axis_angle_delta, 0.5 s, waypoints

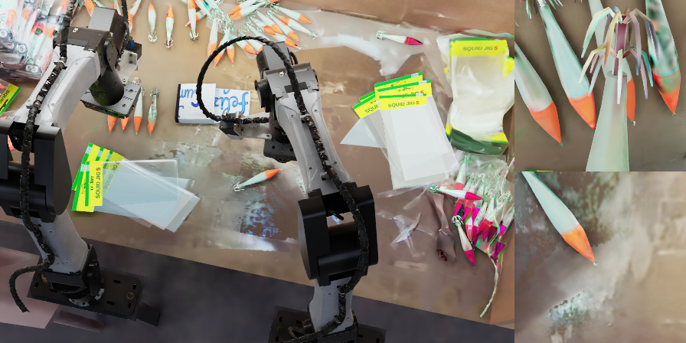R 314 -82 119, -2 -2 -100, 100 6 -3, 45. L 329 246 89, -2 0 -100, -14 -99 1, 14. Camera -75 -114 1168, 30 6 -95, 21 -98 0

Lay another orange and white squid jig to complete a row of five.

right position: -3.3 4.8 0.4; rotation: 0.03 -0.03 1.00 32.8; gripper: 4.5
left position: 0.5 6.4 -1.6; rotation: 0.04 -0.03 1.00 17.0; gripper: 0.8
